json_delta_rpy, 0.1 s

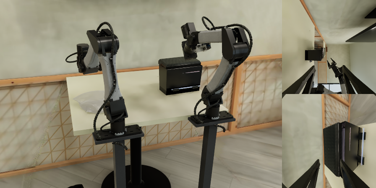R 343 -263 246, 79 -33 -52, -55 -1 -83, 52. L 430 168 240, 49 -87 1, 0 1 100, 65. Camera -1004 455 613, 88 -29 -37, -31 -95 0

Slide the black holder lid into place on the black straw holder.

{"right": {"position": {"x": 0.4, "y": -0.2, "z": 0.6}, "rotation": {"roll": -0.1, "pitch": -0.2, "yaw": 0.0}}, "left": {"grip": 0.71}}
